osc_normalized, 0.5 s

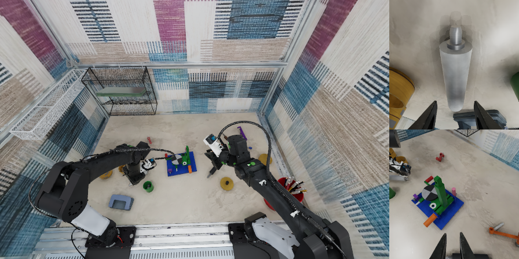R 299 -124 184, 54 64 -55, 76 -65 -1, 15. L 239 255 33, -9 28 -96, -72 -68 -13, 46. Camera -45 -60 794, 62 -1 -78, -3 -100 -1

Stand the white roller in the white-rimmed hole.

[0.000, 0.000, 0.000, 0.000, 0.000, 0.000, 0.65, -0.005, 0.003, -0.016, 0.003, 0.003, 0.000, -0.02]
